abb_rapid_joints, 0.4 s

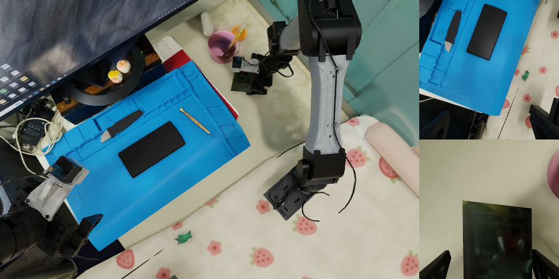R joints -36 147 75 -16 -24 -79, 353 -417 -25, 27 31 -91, 70 -72 -4, 94. L joints -3 83 78 -77 24 69, 266 166 351, 11 -41 -91, -97 -26 0, 94. Camera 97 -11 868, 20 -17 -97, -65 -76 0
T_ROB_R: MoveAbsJ [-35.5,147.3,75.3,-15.6,-23.8,-79.3], vmax, fine, tool0;
T_ROB_R: g_MoveTo 94.1;
T_ROB_L: MoveAbsJ [-3.3,82.9,78.0,-76.6,23.9,69.3], vmax, fine, tool0;
T_ROB_L: g_MoveTo 93.8;

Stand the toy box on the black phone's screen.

T_ROB_R: MoveAbsJ [-35.5,148.0,75.5,-13.9,-23.9,-79.2], vmax, fine, tool0;
T_ROB_R: g_MoveTo 35.4;
T_ROB_L: g_MoveTo 94.6;
